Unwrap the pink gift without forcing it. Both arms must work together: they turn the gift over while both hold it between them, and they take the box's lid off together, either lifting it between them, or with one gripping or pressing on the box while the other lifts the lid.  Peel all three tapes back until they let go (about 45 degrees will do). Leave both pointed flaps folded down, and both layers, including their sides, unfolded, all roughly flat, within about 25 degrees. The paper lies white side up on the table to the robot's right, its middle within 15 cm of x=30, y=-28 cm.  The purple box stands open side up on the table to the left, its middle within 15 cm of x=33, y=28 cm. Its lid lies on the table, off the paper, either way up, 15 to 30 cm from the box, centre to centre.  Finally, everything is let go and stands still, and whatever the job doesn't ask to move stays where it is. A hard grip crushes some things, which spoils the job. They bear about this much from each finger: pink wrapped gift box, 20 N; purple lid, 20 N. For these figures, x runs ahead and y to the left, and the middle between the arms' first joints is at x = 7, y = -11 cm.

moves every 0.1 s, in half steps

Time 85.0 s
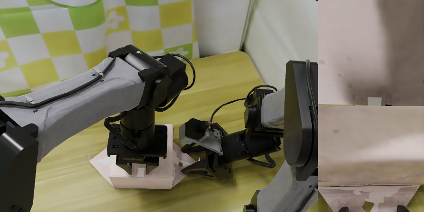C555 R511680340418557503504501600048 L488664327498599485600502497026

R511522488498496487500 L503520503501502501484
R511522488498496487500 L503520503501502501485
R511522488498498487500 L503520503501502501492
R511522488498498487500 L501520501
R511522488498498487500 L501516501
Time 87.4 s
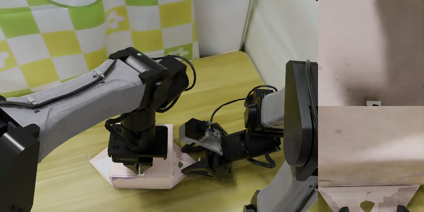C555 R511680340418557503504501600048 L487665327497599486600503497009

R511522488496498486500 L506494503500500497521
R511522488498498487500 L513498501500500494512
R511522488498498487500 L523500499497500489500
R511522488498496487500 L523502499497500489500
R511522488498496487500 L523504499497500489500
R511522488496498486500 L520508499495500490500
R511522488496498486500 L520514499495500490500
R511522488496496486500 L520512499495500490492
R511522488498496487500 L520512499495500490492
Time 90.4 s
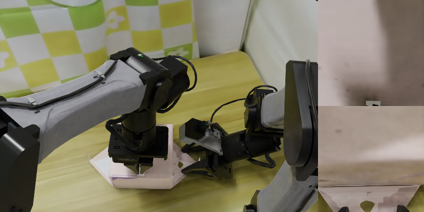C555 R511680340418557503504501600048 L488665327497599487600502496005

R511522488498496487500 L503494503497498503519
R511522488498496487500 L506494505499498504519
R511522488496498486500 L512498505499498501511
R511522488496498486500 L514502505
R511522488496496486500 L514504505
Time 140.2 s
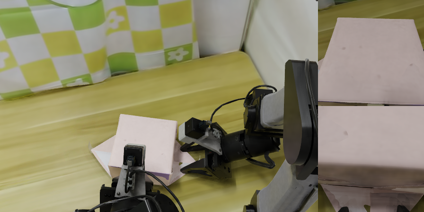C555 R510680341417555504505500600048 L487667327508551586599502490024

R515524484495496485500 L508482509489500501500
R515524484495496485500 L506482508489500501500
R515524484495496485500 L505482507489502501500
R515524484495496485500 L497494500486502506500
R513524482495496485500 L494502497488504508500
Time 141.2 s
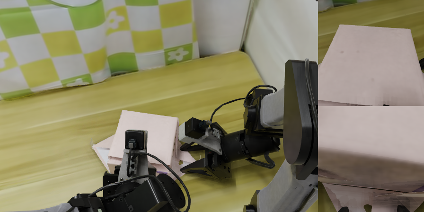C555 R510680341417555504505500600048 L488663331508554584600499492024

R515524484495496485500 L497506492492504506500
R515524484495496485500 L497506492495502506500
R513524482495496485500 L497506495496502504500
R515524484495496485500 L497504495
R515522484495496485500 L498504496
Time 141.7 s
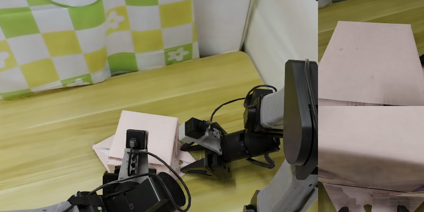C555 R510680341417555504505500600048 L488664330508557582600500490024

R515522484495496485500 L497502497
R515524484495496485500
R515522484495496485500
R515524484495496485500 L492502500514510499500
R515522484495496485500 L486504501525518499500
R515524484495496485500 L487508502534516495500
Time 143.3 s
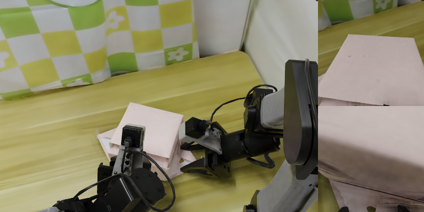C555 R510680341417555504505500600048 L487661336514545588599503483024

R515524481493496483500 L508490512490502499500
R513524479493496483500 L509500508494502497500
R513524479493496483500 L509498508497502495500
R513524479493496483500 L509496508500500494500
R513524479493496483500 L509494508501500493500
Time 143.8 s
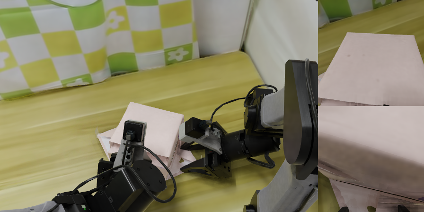C555 R510680341417555504505500600048 L487662336514549586598504482024

R513524479493496483500 L508492509501500493500
R513524479493496483500 L509492508501500493500
R513524479493496483500 L509492508503500494500
R513524479493496483500 L509490508504498493500
R513524479493496483500 L509490508504498493500
R513524479493496483500 L509490508504498493500
R513524479493496483500 L509490508503500494500
R507508490497498492500 L503494503503512494500
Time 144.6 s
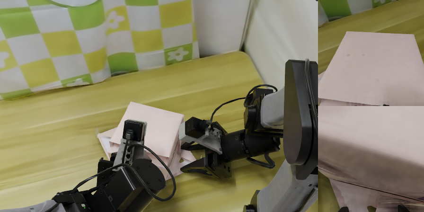C555 R510680341417555505505500600048 L487662336515550585598503481024

R500494500500500500500 L498500496503524494500
R507486498 L497502492505524494500
R515478498 L498508485510518495500
R527480497498508493494 L499516483513512498500
R534482495498518487494 L498522482513508498500
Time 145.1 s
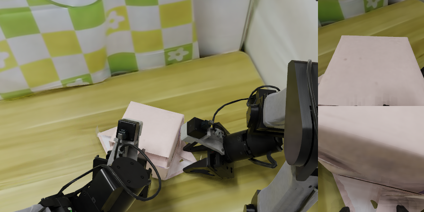C555 R512680341419558506507500600045 L486661337524546586596499474024

R535484499498524485492 L496524486511506499500
R528484496495526490500 L496524486509504502500
R520484496493524496500 L496520486507504504500
R515484498491522498500 L494518486506502505500
R515484498493522499500 L491520484505502507500
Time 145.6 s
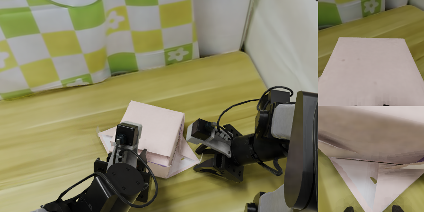C555 R518680341428567515519498598039 L487662337526541587596497472024

R515484498493522499500 L489522482502502507500
R513484498494520500500 L488522481500502508500
R504486498495514503492 L488524481499502510500
R499490499496510504492 L489520485499500510500
R496490502499506507484 L491510492500498506500
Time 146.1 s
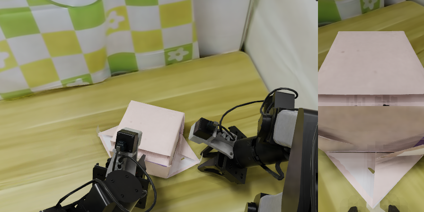C555 R520681340431570518527501596029 L487664335526542587596500471024

R496488504502504507486 L494504497
R497488506503504505492 L496502499
R499488507504504504500
R499488507504504504500
R498488509504504504500
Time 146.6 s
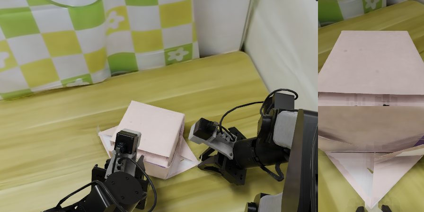C555 R520681340431570518528502596018 L486665335525541587596501472024

R499488507504502504500
R498488509503502505492
R496488507503502505492
R496490507503500505493
R495490506503500505495
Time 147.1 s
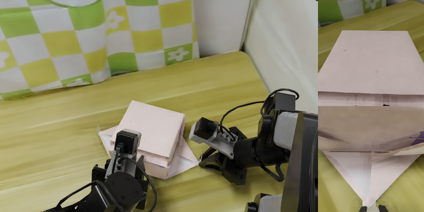C555 R520680340431570520529501596012 L486665335525541587596501472024

R496490504503500505495
R496490504
R496492504
R497494503
R497494503
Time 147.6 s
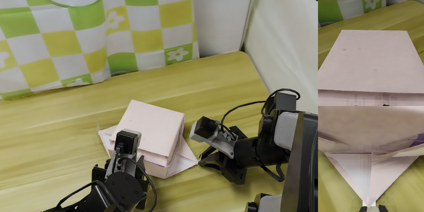C555 R520680340430569520529501596012 L486665335525541587596501472024

R497496503
hold
hold
hold
R503498500501496499490 L503502494500498500500
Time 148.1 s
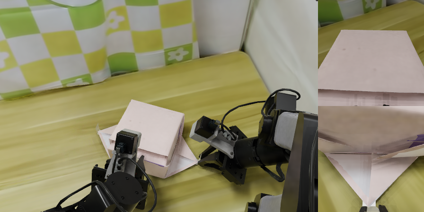C555 R520679340430568520529501596012 L486665335525541587596501472024

R504498498501492499490 L505502491500494500500
R508498497500488500490 L509502481500488500500
R511502491499484499490 L509504478499482501500
R512504487496480499490 L513500477499478499500
R509504481497478500490 L513498479499476499500
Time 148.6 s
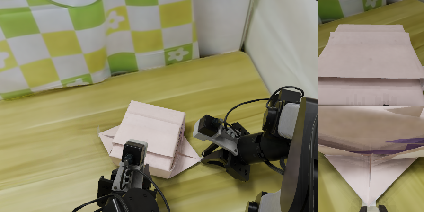C555 R521679341429568518524499597012 L488665331521541589597502476024

R507504480496480499490 L510498482499478499500
R506506476494482500490 L505500486499480499500
R504506474493484499490 L502502489499480499500
R504506474490484499490 L504500490499482499500
R504506474490486499490 L505498491499482499500
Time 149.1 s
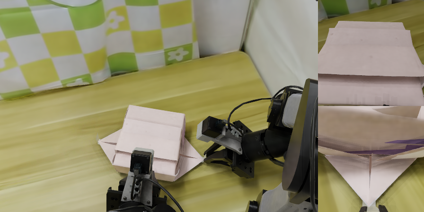C555 R523678341427567513515496599012 L491665326513541590599502486024

R506508473489486498490 L504498493499484499500
R505510470489486498490 L502498491500486500500
R504508471489488498490 L498498496500490500500
R503510473487492496490 L497498500501492501500
R503510473487494496490 L497496503501494501500
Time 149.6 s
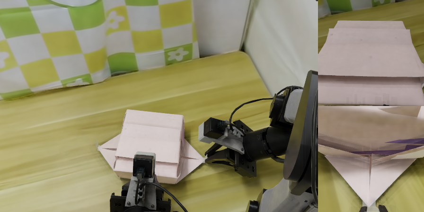C555 R523678341426567511510495599012 L492665325509542590599501490024

R501510474487496496490 L499494504501494501500
R501510474487496496490 L499494504501494501500
R502510477487496496490 L499494504503494503500
R503508481490496496490 L499496504
R502506489494498497490
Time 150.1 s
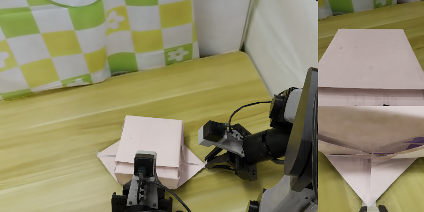C555 R523679338427568506508500600012 L492665325507541591600501492024

R501502496
hold
hold
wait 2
L502500507
L502500515503502500500
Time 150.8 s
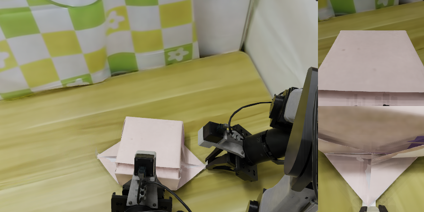C555 R524679338427568505508500600012 L492665325506541591600502493024

L504500522504502498500
L504498528507502498500
L503496530
L502494528
L503484527497504497500
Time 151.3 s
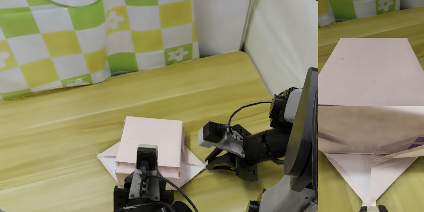C555 R524679338427568505508500600012 L492664329505538592600503494024

L504478528491504498500
L509464535487504496500
L510454536481506497500
L508454539474508499500
L504464541468508503500
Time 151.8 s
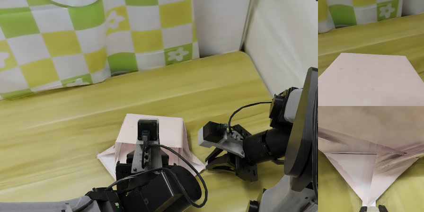C555 R524679338427568505508501600012 L493656337504544590600499496024

L501484525472510504500
L500500506479512505500
L497514492486512506500
L498510493490510505500
L500502497494508500500
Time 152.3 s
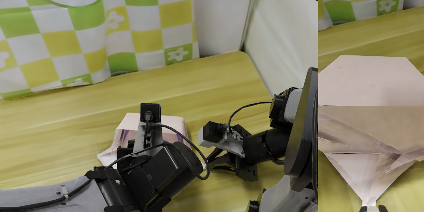C555 R524679338427568505508501600012 L493656339504552585600502495024

L500500497496506499500
L499496499
L497496500
hold
hold
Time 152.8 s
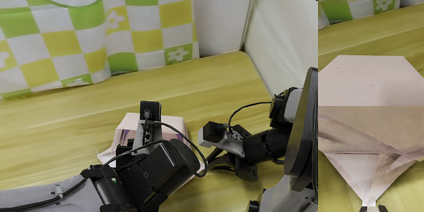C555 R524679338427568505508501600012 L494655339506554584600501492024

L497504500
hold
hold
hold
hold
hold
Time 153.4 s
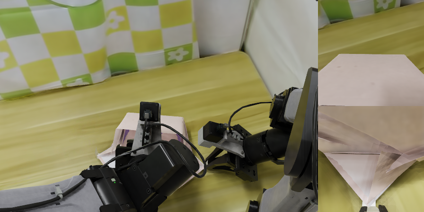C555 R524679338427568505508501600012 L493656339506554584600501492024

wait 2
L503492524494500500500
L505484548489500501500
L511482574483500501500
L523484585480504501500
L523502555482508505500
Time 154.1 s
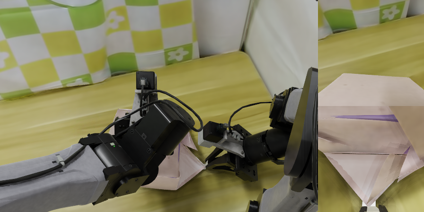C555 R524679338427568505508501600012 L492651352504558582600498496024

L520518550475510507500
L522526557472510507500
L520522556475508504500
L519526560472508504500
L519532560469508505500
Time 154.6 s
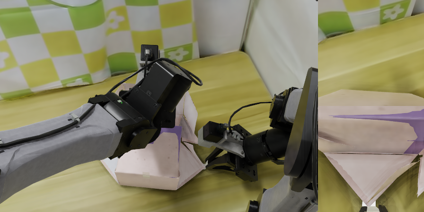C555 R524679338427568505508501600012 L493653363504568574600500495024

L521528554472508504500
L517538556475508504500
L517546553476508506500
L519548557478508504500
L517560559478506504500
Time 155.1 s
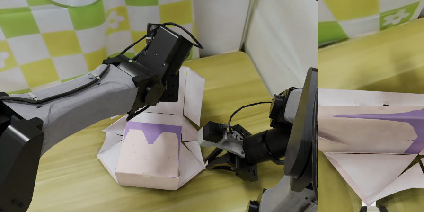C555 R524679338427568505508501600012 L495658377503576565600500495024

L516568557479506503500
L517566550480506504500
L515580543480506504500
L515588537480506501500
L516572525483506501500
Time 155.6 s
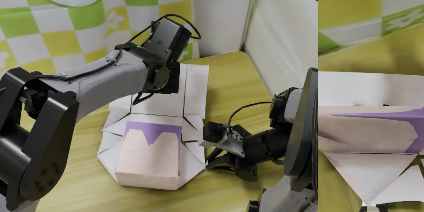C555 R524679338427568505508501600012 L496669387503581558600501494024

L512572516486504501500
L512570511489504501500
L515564511493504499500
L515560513496504499500
L516542515
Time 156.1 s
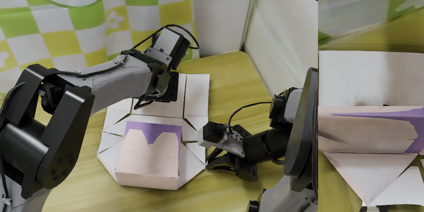C555 R524679338427568505508501600012 L495679387502585553600502493024

L516530515
L515506508
L511486502
L511456488497502497500
L509428475
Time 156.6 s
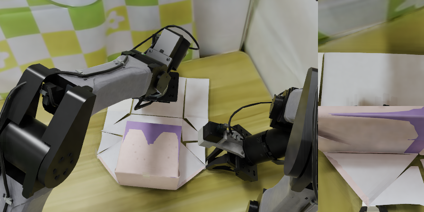C555 R524679338427568505508501600012 L495679387501585552600503493024

L509402460496502496500
L514382454500502494500
L514388445500502494500
L516406434497502495500
L515430420493500496500
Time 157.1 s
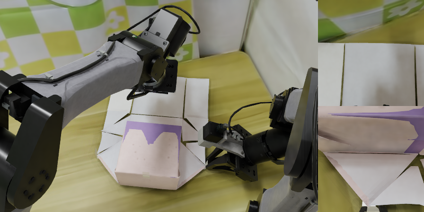C555 R524679338427568506508501600012 L494660380503584553600501492024

L509448409490500499500
L500466398489498501500
L498476394489498501500
L496482394490496502500
L496486394493496502500
